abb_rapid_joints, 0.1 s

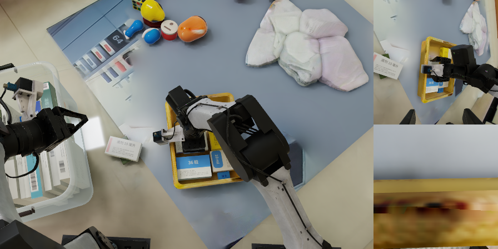R joints 37 147 89 -31 -2 -63, 338 34 26, -1 4 -100, 99 16 0, 64. L joints 38 81 60 -63 46 13, 270 287 339, 50 -51 -70, 20 -72 67, 48. Camera 50 40 971, 34 1 -94, 4 -100 1
T_ROB_R: MoveAbsJ [36.8,146.9,89.0,-31.2,-1.8,-62.6], vmax, fine, tool0;
T_ROB_R: g_MoveTo 63.8;
T_ROB_L: MoveAbsJ [38.3,81.0,59.9,-63.2,45.5,12.6], vmax, fine, tool0;
T_ROB_L: g_MoveTo 47.7;

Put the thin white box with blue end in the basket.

T_ROB_R: MoveAbsJ [36.8,147.0,89.2,-31.4,-1.9,-62.6], vmax, fine, tool0;
T_ROB_R: g_MoveTo 62.8;
T_ROB_L: g_MoveTo 47.5;
